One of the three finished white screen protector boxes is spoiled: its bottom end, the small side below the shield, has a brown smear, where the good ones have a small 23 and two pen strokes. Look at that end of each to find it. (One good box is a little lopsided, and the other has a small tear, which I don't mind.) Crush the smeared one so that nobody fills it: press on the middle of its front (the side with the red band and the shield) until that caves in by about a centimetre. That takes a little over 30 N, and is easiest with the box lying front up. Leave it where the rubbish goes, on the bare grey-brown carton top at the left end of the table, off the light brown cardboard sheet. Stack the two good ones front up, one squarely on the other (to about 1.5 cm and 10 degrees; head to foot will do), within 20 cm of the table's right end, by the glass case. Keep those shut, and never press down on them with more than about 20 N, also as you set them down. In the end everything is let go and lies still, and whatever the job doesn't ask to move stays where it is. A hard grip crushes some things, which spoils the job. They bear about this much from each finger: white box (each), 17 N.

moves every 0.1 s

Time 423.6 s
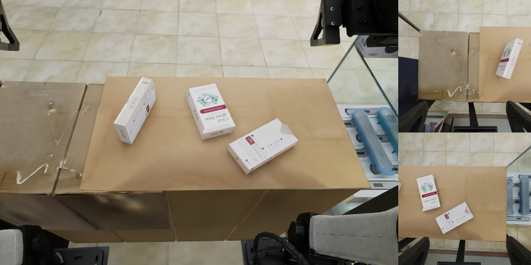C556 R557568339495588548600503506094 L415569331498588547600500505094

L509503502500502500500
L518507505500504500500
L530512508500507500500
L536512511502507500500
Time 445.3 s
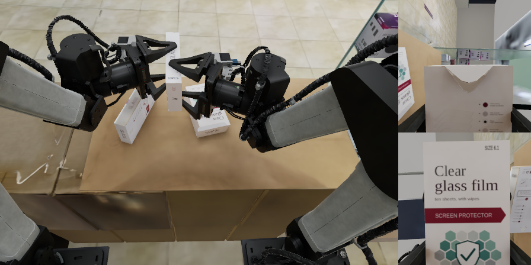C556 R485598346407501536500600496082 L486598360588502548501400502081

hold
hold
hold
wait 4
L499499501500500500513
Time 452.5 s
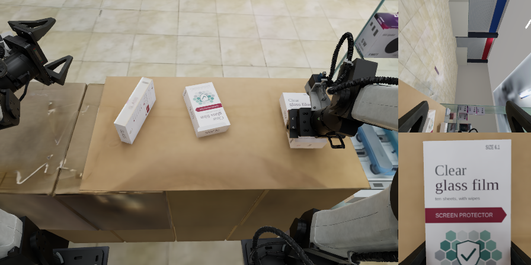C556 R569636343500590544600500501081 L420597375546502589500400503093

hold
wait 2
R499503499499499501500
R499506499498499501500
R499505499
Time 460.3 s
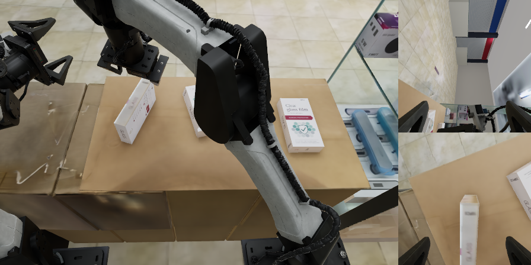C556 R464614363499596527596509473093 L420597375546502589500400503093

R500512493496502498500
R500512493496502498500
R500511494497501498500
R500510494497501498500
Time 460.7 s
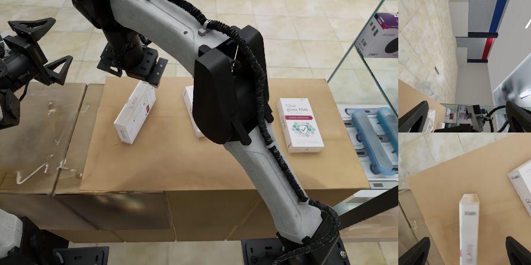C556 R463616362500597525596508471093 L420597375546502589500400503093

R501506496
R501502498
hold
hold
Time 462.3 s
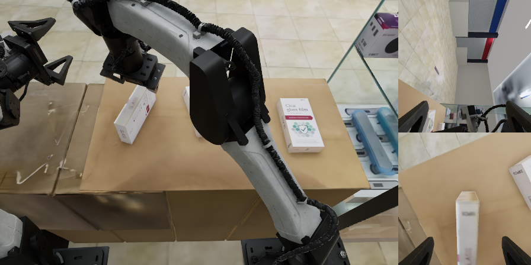C556 R463620361502597522595505471082 L420597375546502589500400503093

R500510501499500499495
R499510502499500499495
R498510503499500500495
R498509503500500500495
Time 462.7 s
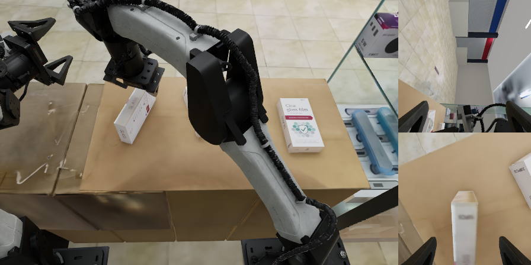C556 R464623360504598520596502471076 L420597375546502589500400503093

R498508503500500500495
R498508504500500500495
R498508504500501500495
R498510504500501500495
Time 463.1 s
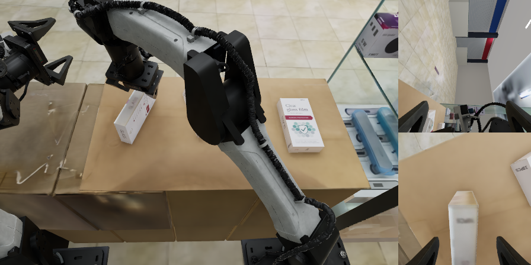C556 R464625360505598519596501471069 L420597375546502589500400503093

R497508504500501500495
R497505504501501501495
R497506504501501501495
R497506505501501501495
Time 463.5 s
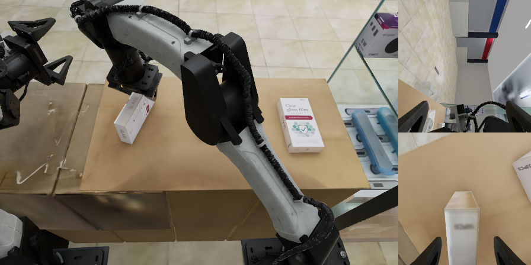C556 R464627360506598517596499471063 L420597375546502589500400503093

R497506505501501501495
R497508505501501501495
R497509505501501501495
R497507505501501501495
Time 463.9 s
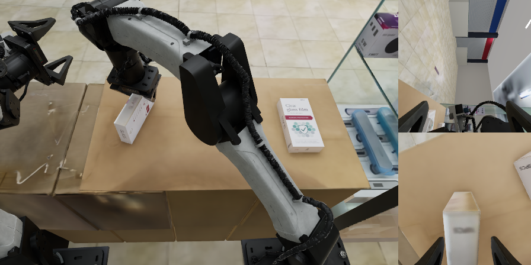C556 R464629360507598517596498470056 L420597375546502589500400503093

R497506505501501501495
R497505505501501501495
R496503505
R496501505502501502495
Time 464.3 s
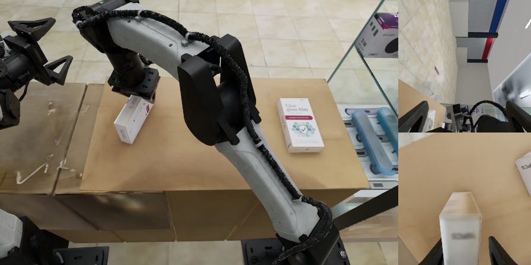C556 R464630360508598516595497470051 L420597375546502589500400503093

R496500505502501502495
R496498505502501502495
R497498504502500502495
R497498504502500501495
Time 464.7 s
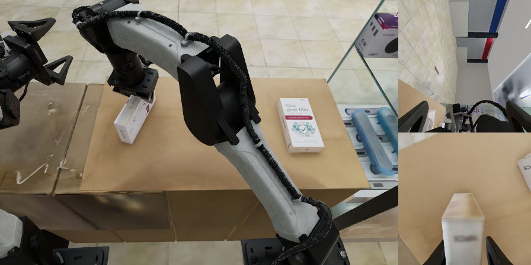C556 R464631360507598517595498470045 L420597375546502589500400503093

R498498503501500501495
R499498502501500501495
R500499501500500500495
R500499500500500500495
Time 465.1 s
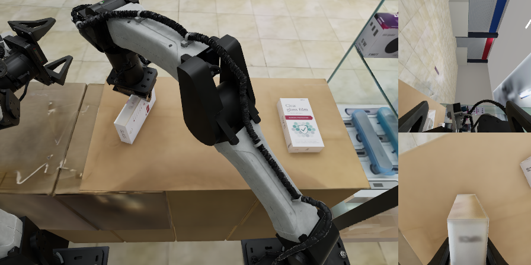C556 R463630361506598518595500470038 L420597375546502589500400503093

R500499500500500500495
R501500499500500499495
R501500499500500500495
R501500499500500500495
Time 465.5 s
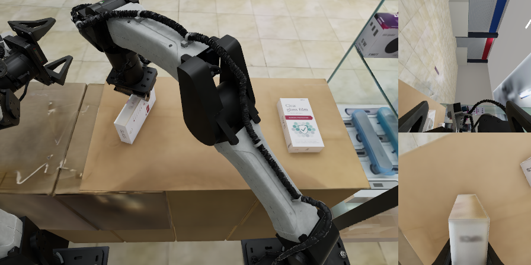C556 R463630361506598518595500470031 L420597375546502589500400503093

R501500500500500499495
hold
hold
hold
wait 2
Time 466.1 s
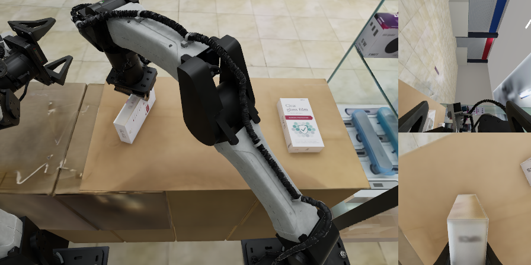C556 R463630361506598518595500470030 L420597375546502589500400503093

hold
R502500499
R503500499
R502500499
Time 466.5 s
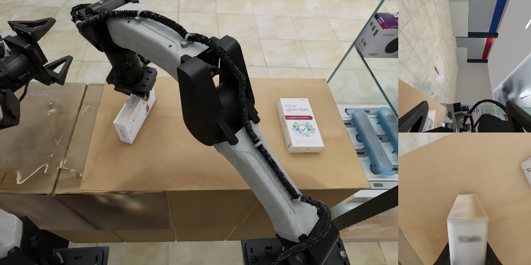C556 R463630361506598518595500470030 L420597375546502589500400503093

hold
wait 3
R501495501501500501500 L508502496500502500500
R501490501 L516504494500503500500
R501482500503499503500 L529507488500506500500
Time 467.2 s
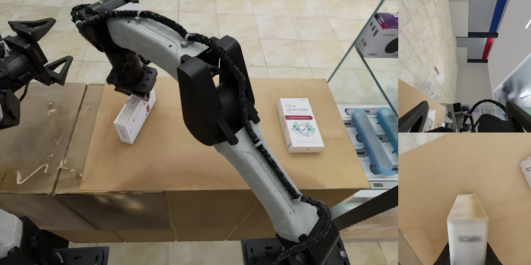C556 R463630361506598517595499470030 L420597375546502589500400503093

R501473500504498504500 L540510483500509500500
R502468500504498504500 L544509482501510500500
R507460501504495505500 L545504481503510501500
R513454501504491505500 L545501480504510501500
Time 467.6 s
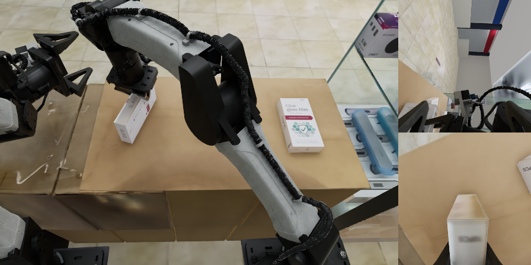C556 R463629361506598518595500470030 L432603371554504584499400506093

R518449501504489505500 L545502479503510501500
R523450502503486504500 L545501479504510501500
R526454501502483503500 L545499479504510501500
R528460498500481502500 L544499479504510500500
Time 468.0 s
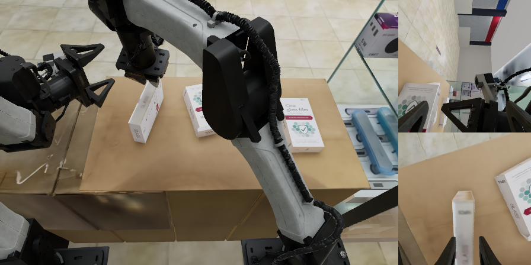C556 R472617362504598521598501480028 L448606364565505576500400506093

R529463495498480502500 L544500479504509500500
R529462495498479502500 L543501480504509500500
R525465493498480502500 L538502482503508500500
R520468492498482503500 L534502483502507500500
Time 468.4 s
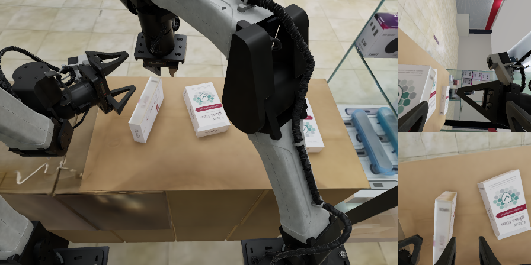C556 R481610364503598519600498493028 L461606359573503569501400503093

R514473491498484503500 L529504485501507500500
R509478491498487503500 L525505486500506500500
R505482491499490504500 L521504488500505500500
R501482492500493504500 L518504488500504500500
